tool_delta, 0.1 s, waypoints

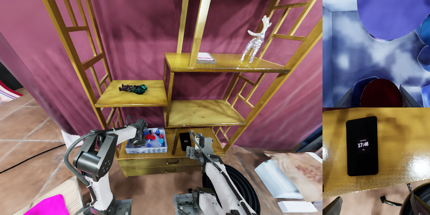R 244 642 357, 7 78 63, 99 0 -10, 91. L -143 695 430, -6 96 27, 100 4 8, 59. Camera 1107, 2 62 78, 100 -4 0

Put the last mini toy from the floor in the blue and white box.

R500499499501499500501 L511506497496507500495
